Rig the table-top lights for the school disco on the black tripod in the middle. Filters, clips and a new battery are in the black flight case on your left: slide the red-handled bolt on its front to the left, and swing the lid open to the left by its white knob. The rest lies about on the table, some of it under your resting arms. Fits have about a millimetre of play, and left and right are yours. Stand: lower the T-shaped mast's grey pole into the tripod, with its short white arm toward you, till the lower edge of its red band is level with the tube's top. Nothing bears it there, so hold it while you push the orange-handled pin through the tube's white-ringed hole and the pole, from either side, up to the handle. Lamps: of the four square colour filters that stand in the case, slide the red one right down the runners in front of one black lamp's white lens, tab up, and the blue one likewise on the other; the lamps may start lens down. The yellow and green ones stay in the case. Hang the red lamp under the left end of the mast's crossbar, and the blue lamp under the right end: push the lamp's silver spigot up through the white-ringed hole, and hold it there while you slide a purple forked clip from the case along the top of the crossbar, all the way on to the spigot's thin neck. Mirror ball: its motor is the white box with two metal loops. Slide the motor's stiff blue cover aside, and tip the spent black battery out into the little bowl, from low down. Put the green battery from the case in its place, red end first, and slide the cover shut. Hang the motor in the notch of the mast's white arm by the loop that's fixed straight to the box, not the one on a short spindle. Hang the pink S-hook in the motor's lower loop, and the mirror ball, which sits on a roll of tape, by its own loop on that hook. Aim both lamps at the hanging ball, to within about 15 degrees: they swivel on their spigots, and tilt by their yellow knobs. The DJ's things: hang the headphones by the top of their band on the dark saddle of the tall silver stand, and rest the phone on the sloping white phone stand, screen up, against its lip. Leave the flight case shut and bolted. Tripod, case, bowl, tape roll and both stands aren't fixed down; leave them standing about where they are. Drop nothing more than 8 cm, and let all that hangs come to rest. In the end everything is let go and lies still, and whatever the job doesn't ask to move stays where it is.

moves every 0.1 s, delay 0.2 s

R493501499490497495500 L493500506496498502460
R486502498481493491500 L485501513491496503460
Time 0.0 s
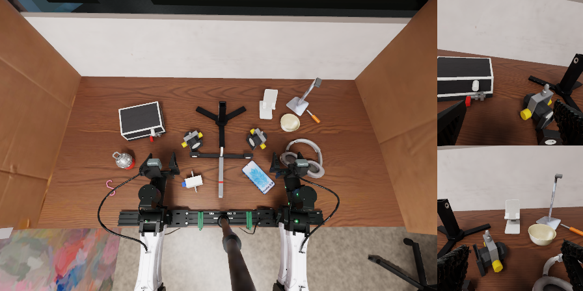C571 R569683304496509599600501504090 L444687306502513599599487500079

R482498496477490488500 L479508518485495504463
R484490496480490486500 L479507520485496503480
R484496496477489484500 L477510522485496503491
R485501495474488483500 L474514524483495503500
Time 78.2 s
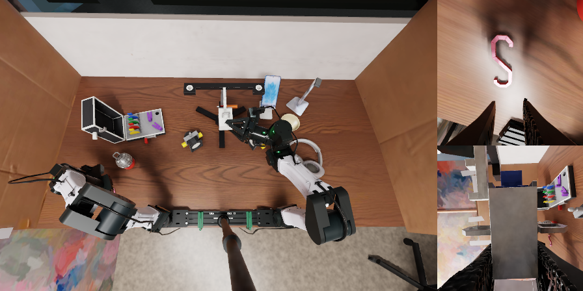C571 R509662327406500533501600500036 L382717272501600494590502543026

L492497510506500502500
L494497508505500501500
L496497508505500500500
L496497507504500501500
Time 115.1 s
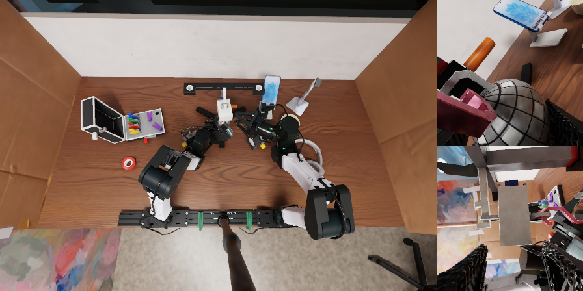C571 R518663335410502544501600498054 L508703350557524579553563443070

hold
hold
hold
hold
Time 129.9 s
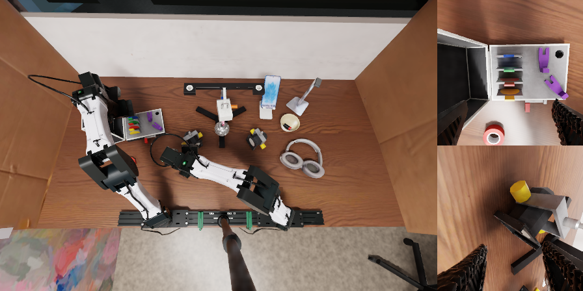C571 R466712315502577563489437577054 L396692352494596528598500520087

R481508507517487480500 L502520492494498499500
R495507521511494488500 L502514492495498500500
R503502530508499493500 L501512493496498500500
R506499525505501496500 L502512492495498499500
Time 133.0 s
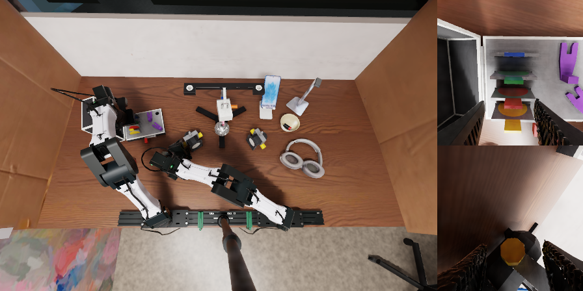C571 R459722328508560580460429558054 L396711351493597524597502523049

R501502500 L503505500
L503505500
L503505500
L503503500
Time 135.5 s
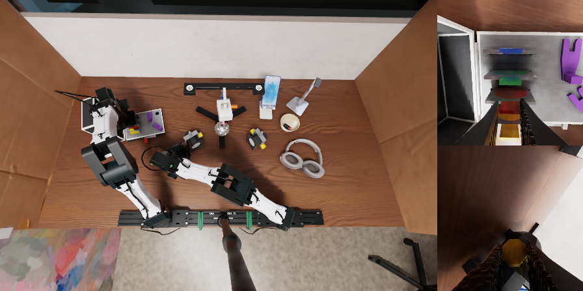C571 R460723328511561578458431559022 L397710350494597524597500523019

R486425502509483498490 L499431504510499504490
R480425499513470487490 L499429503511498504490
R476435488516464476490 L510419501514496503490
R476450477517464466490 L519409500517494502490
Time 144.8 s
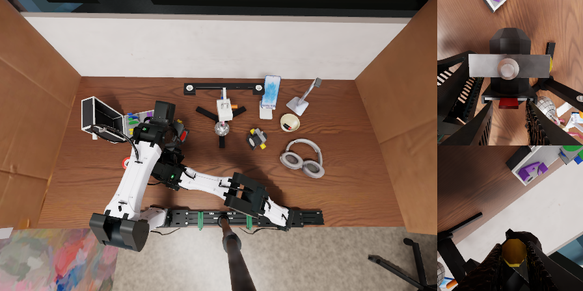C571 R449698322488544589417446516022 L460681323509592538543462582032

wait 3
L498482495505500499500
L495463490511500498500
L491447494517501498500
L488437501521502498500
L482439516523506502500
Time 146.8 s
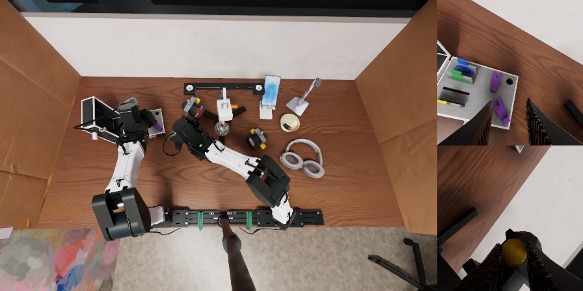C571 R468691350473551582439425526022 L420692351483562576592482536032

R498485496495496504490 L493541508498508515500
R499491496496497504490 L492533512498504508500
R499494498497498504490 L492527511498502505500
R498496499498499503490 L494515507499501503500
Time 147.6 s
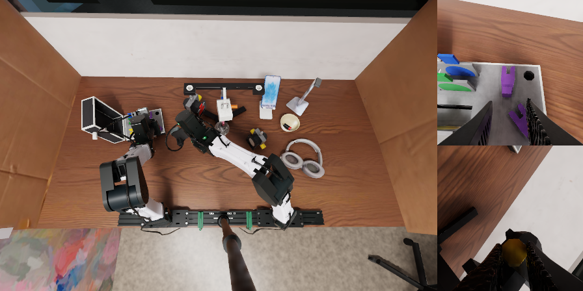C571 R467687350470555578439426529022 L418711355480560578597499526032

R500497501 L495496503
R501497502 L496497502
R502498502 L497497502
R503500502 L498497502
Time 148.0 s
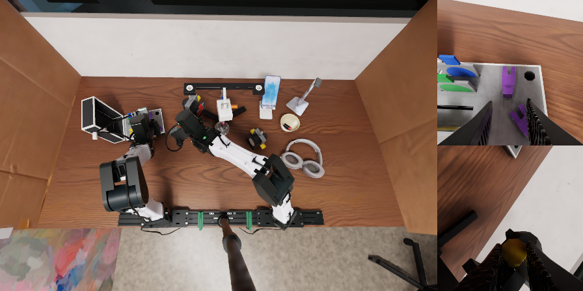C571 R466687349467555576441425529022 L417711355480559578597500525032

R502501501 L498497502
R501501501 L499498502
L500497503
L500497503
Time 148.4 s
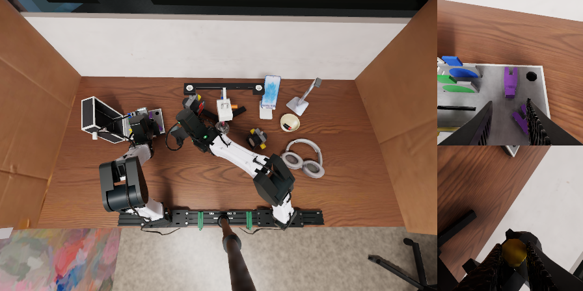C571 R467686349467555576441425529022 L417711355479559578597500525032

L500498502
hold
hold
hold
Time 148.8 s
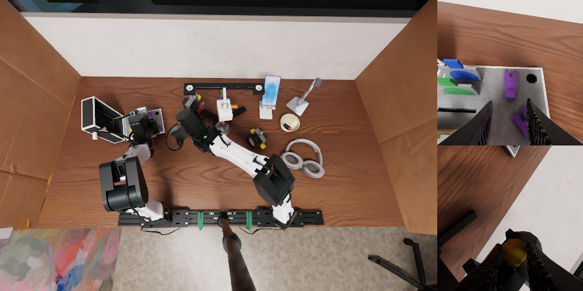C571 R467686350467555577441425529022 L416710355479559578597500525032

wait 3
L499507505500501500505
L498514510500501500505
L497521512
L497522512
L497519511
L497518510
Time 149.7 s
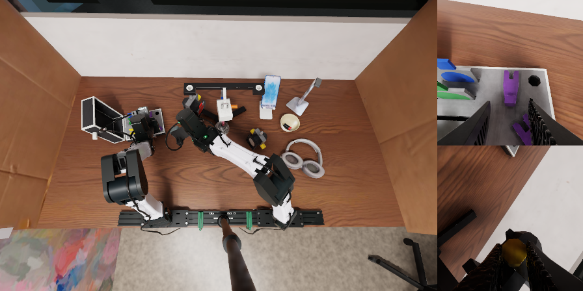C571 R467686350467555577441425529022 L415716359479559578597500525037

L498511506
L499506502
L500503500
L500502500
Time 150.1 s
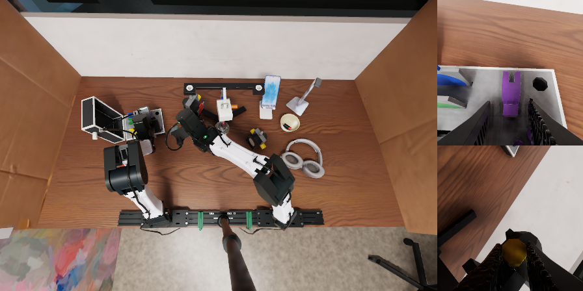C571 R467686350467555577441425529022 L415720362479558579597500525037

L500503499
L501503499
L501502499
L501502499
L501502499
L501502499
L501502499
L501502499
L501502499
L501502499
L500502499
L500502499
L500502499
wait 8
L500501499499501501464
L500501499499500501464
L500500499499500500488
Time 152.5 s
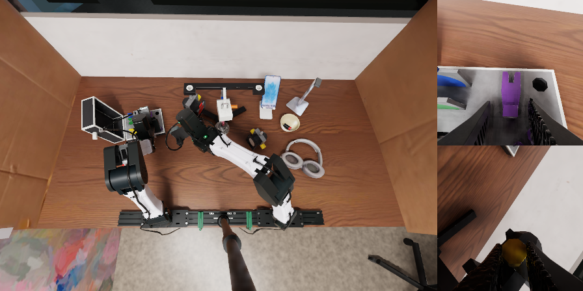C571 R467686350467555577441425529022 L415720362480558579597501524013

L499500499499499500489
L499500499500499500489
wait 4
L500483499
L500465499502499500490
L502452500503501500490
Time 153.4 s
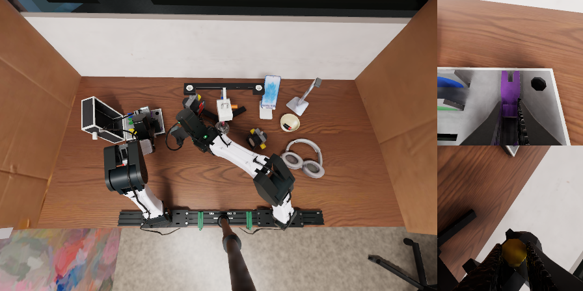C571 R467686350467555577441425529022 L415720361481560577597501523013

L504444504506503500490
L507434511509508501490
L510426514509513502490
L520417513507525502490
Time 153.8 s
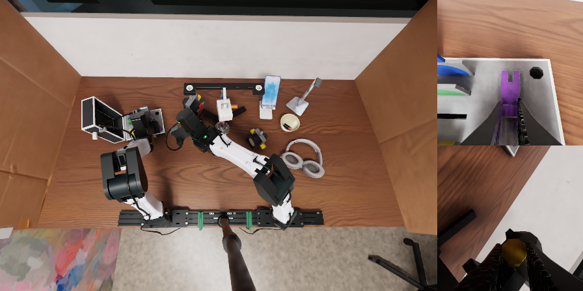C571 R467686350467555577441425529022 L416715358483566573598501522013

L528409512506535502490
L537397509508544502490
L544391504510549502490
L547395498512551500490
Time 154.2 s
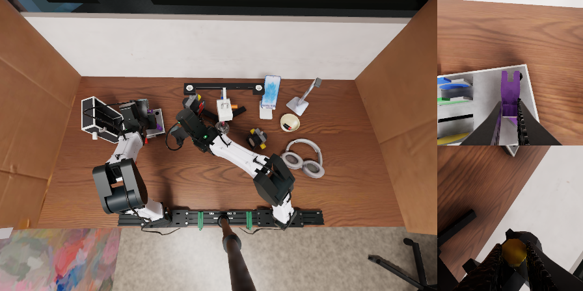C571 R467686350467555577441425529022 L422699357503573568600498497013

L546402494514551499490
L542404488517548498490
L540409485519545497490
L536418484521540496490
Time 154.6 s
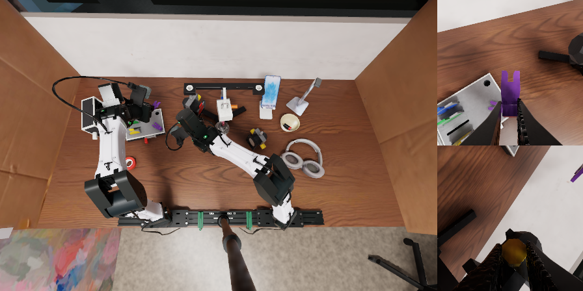C571 R467686350467555577441425529022 L435669351540573555585492448013

L533424484523537495490
L536438487522533494490
L540449490520530494490
L541473499514521495490
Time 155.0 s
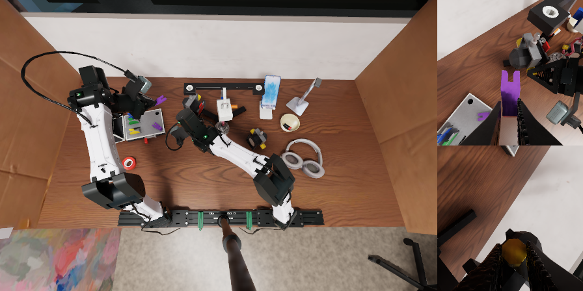C571 R467686350467555577441425529022 L444651345562565544563493422013

L540491507509513497490
L532497512508507498490
L523497512505503498490
L514492506504500498490
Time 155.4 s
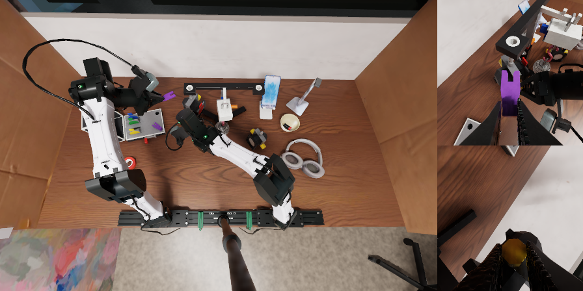C571 R467686350467555577441425529022 L453650347568561541551501414013

L510490501502500497490
L508491497501500497490
L508490497502501497490
L508490497502501498490
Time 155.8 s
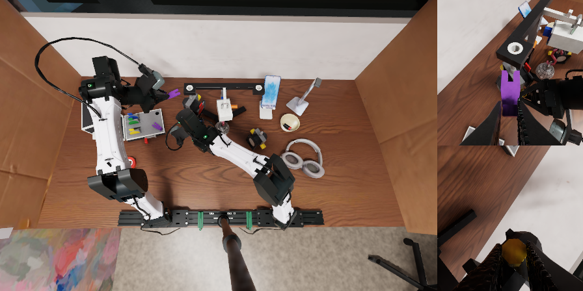C571 R467686350467555577441425529022 L454650350567561542551502414013

L508490497502501498490
L508491497502501498490
L506491497503501498490
L504491496
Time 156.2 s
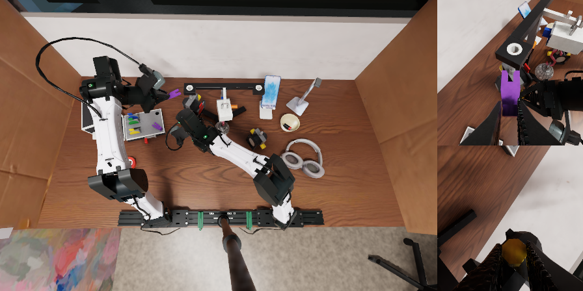C571 R467686350467555577441425529022 L455650350568561542551501414013

L503491496
L502493497
L501496498
hold
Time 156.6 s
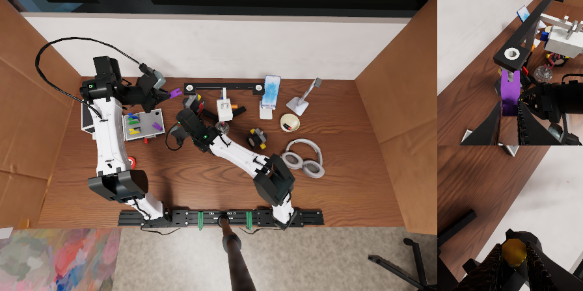C571 R467686350467555577441425529022 L456648349569559543551502414013

hold
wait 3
R501495499 L504502503499499501490
R501490499 L508502505
R501484499 L511504507498498502490
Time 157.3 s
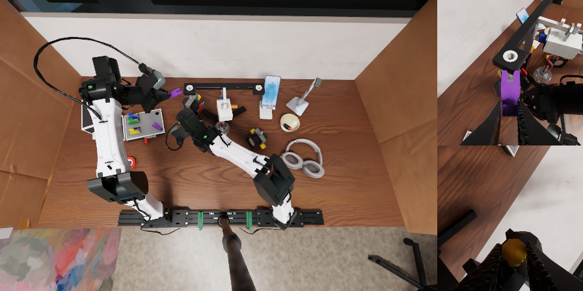C571 R467686349468556576441425530022 L457647349569558543551503414013

R501478500500501501490 L510506508496497503490
R501481500 L508506507496497504490
R500484501502501503490 L507505508497496504490
R501489500501501503490 L502504508498496503490
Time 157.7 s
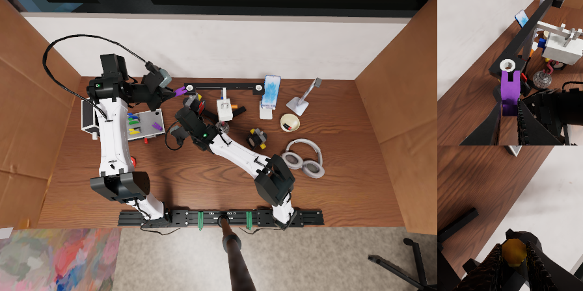C571 R467684349469558576440427531022 L462648350569559542550502414013

R501491500 L499503507498497503490
R501491500 L496503505499497502490
R501491500 L496503505499498502490
R501491500 L496503505
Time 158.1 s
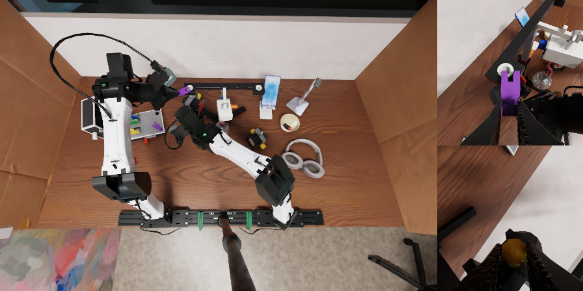C571 R467683349469557576440426531022 L463648351568560542551502414013

R501491500 L496503504
R501491499 L497502504
R500491499 L498504504
R500491499 L498505503
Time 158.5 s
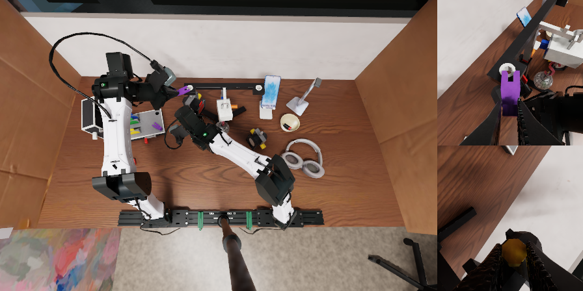C571 R467683349469557576441426532022 L463648352567561543552503415013

R500492499 L499505503
R500492499 L499503501
R500493499
R500496500
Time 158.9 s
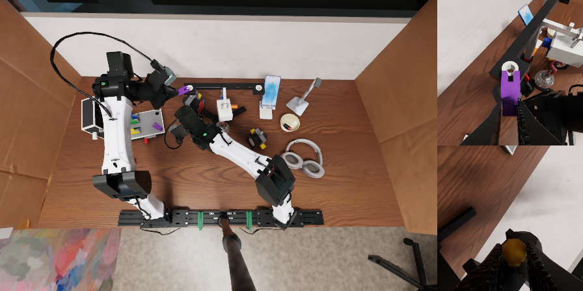C571 R467682349468557576441425531022 L462649352566562542553502415013

hold
R500502500
R500503500
R500502500
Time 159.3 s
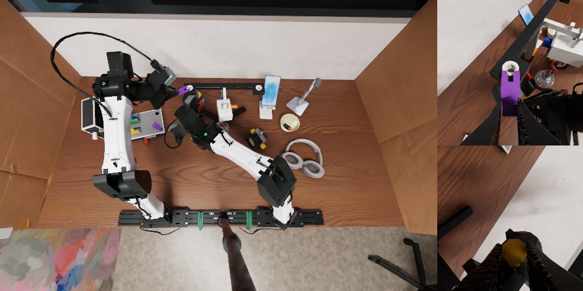C571 R468681349468556576442425531022 L462649352566562542553502415013

R500502500
R500502500
R500502500
R500502500
R500502500
R500502500
R500502500
R500502500
R500500500
R501497499
R500494499
R500489500
R499488501
R499487501
R500487500
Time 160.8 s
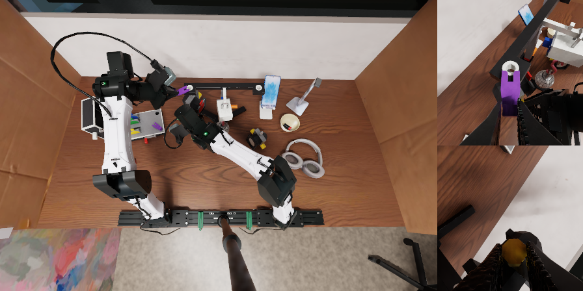C571 R468680349469557576441426532022 L462649352566562542553502415013

R499487500
R499486500
R499485500
R499486500
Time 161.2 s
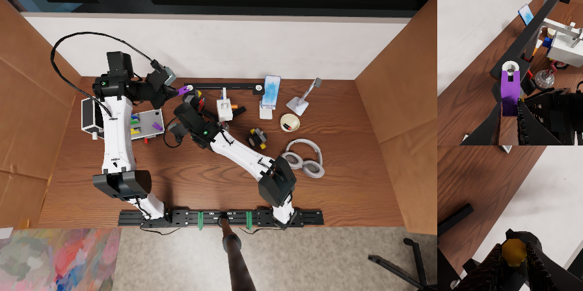C571 R468678349469557576441426532022 L462649352566562542553502415013

R499485500
R499485500
R499485500
R499484500
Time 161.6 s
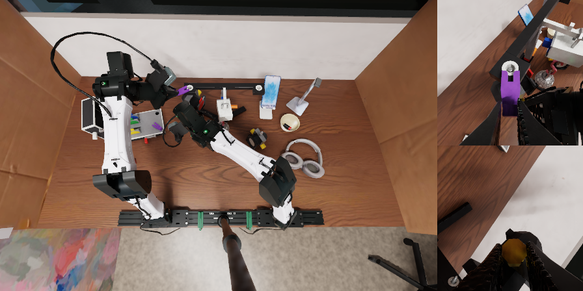C571 R468676349469558575440426532022 L462649352566562542552502415013

R498484499
R498485499
R498488499
R498491499
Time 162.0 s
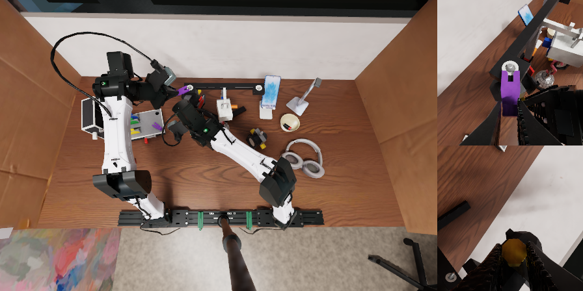C571 R468673349469558576441426532022 L462649352566562542552502415013

R499492499
R499492499
R499493499
R499493499
R499494499
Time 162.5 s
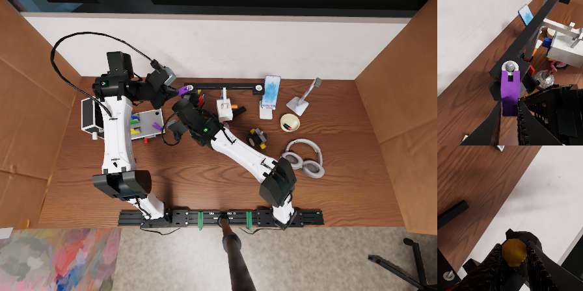C571 R468673349469557576441426532022 L462649352566562542552502415013

R499494499
R499496499
R499498499
hold
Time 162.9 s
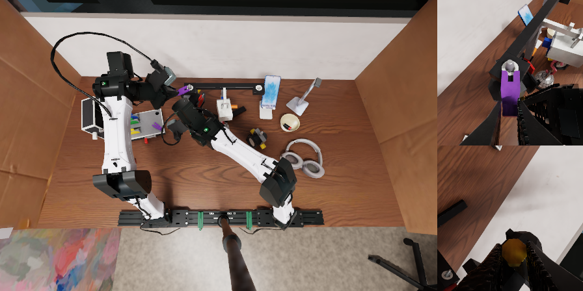C571 R468671349468556576441425531022 L462649352566562542552502415013

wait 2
L502500502
L504501505500501500490
L503501505
L505501507
L507501509500502500490
L510501510
L510502512500502499490
L510504512
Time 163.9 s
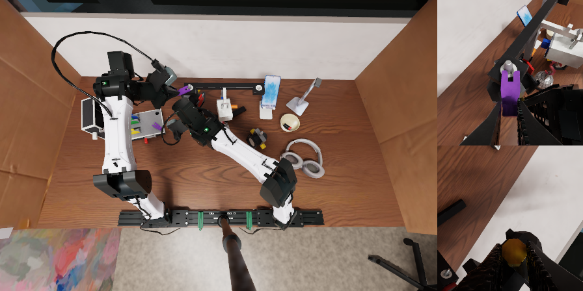C571 R468671349468556576442425531022 L464648353567562542551503414013

L511504513499502499490
L510504511
L508504510
L507503508
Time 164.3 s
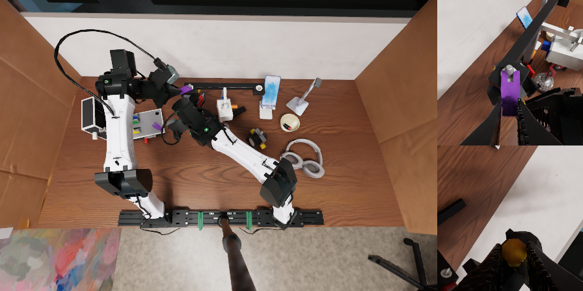C571 R468671349468556577442425531022 L465648354567562541551503414013

L506503507
L506504507
L506504507
L504504505
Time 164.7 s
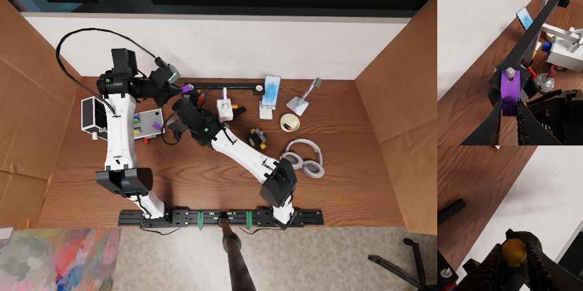C571 R468671349468556577442425531022 L466648355567562541550503414013

L501502503
L500502502
L499502502
L499502501
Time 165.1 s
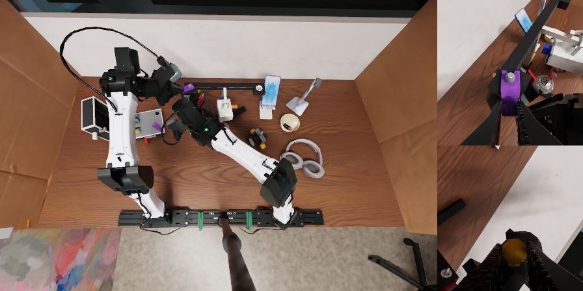C571 R468671349468556577442425531022 L467649356568561540549502413013

L499502501
L499502501
L499502501
L499502501
L499502501
L499502501
L499502501
L499502501
L499502501
L499502501
L499502501
L499502501
L500502501
L500502501
R502509499504499506490 L500502501
R504518499507500513490
R507518494507499516490
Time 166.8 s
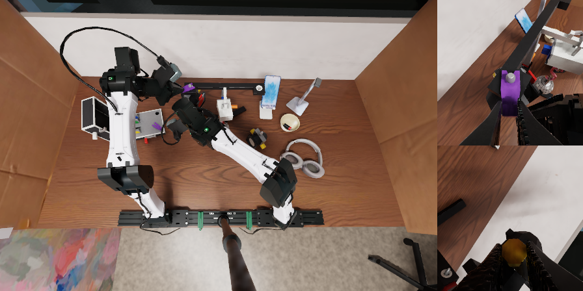C571 R467671350465550579447419527022 L467649356568561540550502413013

R507516492506498516490
R506514493506498517490
R505514493507497517490
R504525495505497516490
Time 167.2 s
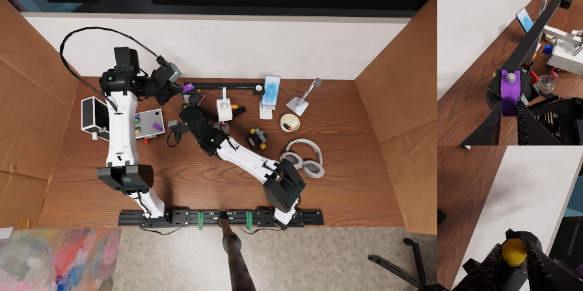C571 R467671350457530585466407515022 L467649356568561540550502413013

R502536496504497514490
R500519497505497515490
R498501498507497516490
R499502499504498509490
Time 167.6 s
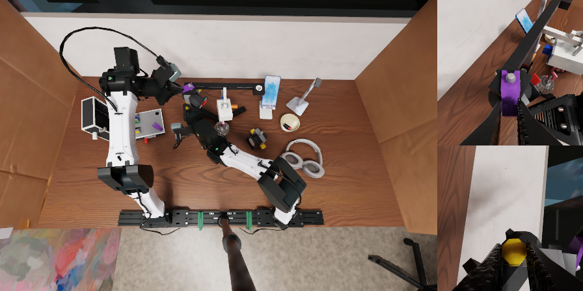C571 R468670350451506587491400502022 L467649356569561540550501413013

R498504500502498503490
R499505500
R499505500
R499505500
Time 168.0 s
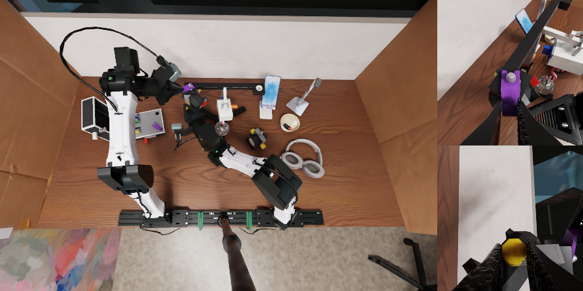C571 R468669349450500587498400499022 L467649356569561540550501413013

R499506500
R499506500
R499506500
R499506500
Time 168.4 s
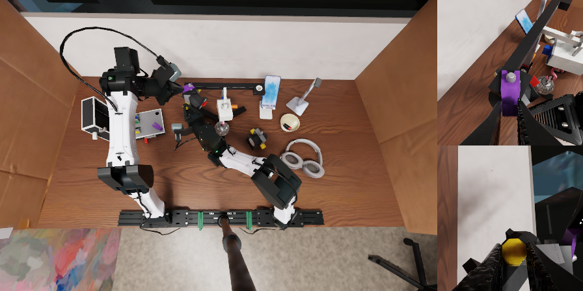C571 R468669350450498586500400498022 L467649356569561540550501413013

R499505499
R499505499
R499505499
R499505499
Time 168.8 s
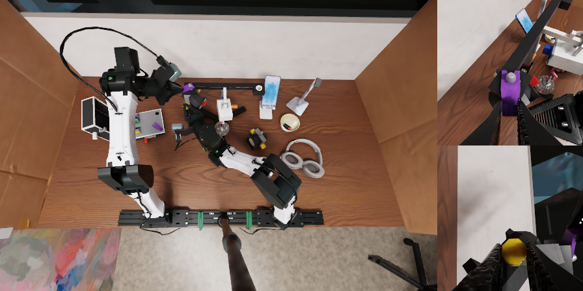C571 R468670350449498586499400498022 L467649356568561540550501413013

R499504499
R500504499
R499504499
R499504499
R500504500
R500504500
R500504500
R500504500
R500503500
R500503500
R501503500
R501503500
R500503500499500500533 L501500499499500500536
R500503500499500500533 L501500499499500500536
R500501501499500501525 L501498498500500499523
R500500501498500503500 L498492497
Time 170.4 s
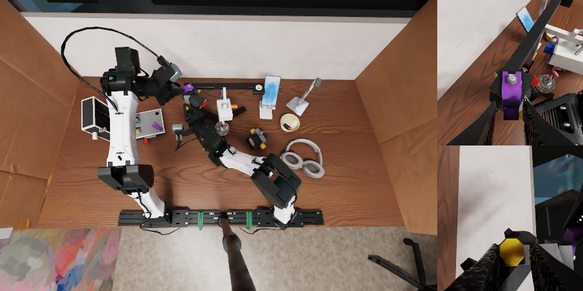C571 R468670349449499586496400497053 L467651357567563539550500413048

R506490486503502506500 L488480492503500498500
R511480470507503508500 L477469489503500498500
R515483463505502508500 L472461494507499500500
R516480462503501509500 L470464502510498501500
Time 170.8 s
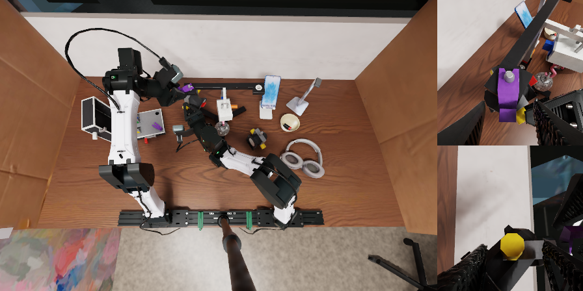C571 R469672346449496586499400494053 L465649354567564537551496414048

R520486462496498508500 L465487509504492503500
R521499459489493506500 L457505515498485505500
R532514464476492505500 L446522513491477506500
R542522471467492505500 L439530511487471506500
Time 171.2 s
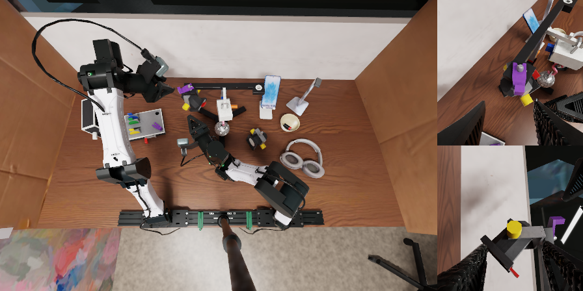C571 R475674333447498585500400498053 L455642355562564545558501418048

R548521478460495508500 L433541508485466506500
R552518487458500511500 L431543506485464506500
R550506493458504514500 L430542500487462506500
R548498497458507516500 L429539497489460506500
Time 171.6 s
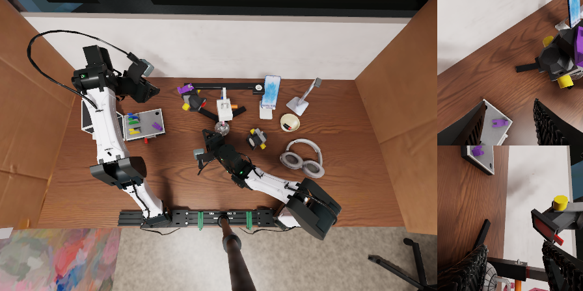C571 R495690324446543573493412547053 L432661362540577550582494444048

R551490500458513518500 L429537490491458506500
R551481503459517520500 L429536486493457506500
R554482503458521521500 L435532483494459506500
R556486503456524522500 L441528481495461506500
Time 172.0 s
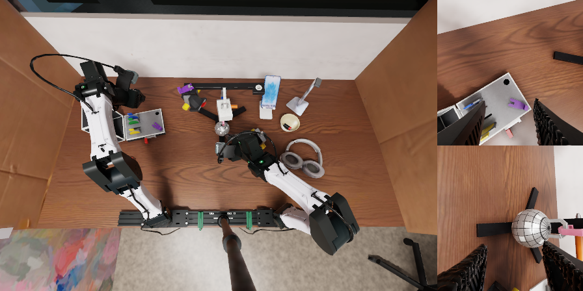C571 R515698322454572552507445583053 L414677362517583553597495476048

R556486505457527525500 L452532484495467505500
R557486506458530527500 L460536487494471504500
R558486510462532530500 L471531495497479503500
R560486516466534532500 L479528503499486502500
